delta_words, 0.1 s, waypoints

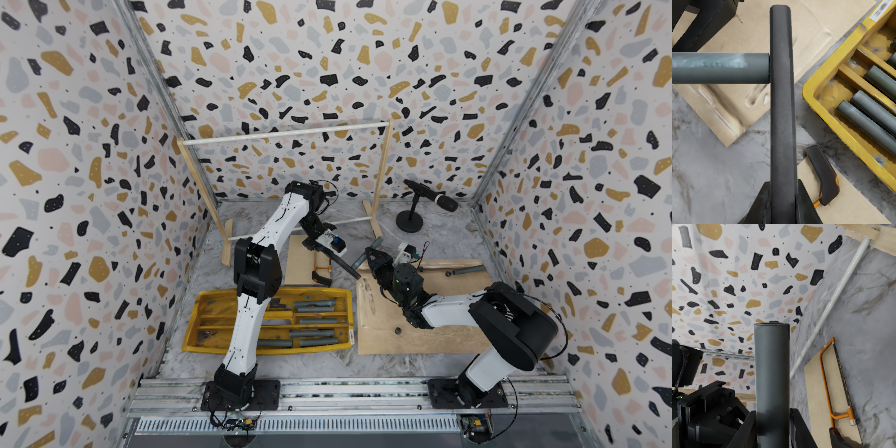R 117 726 488, -45 14 88, 29 96 -1, 18. L -2 740 488, 48 83 -28, -68 15 -72, 14. Camera 894, 1 77 64, 100 -1 0

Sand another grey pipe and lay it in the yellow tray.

R right 1 away 2 tipaway 0 close 18 L left 18 up 2 away 24 tipaway 2 ccw 5 tipright 1 close 14
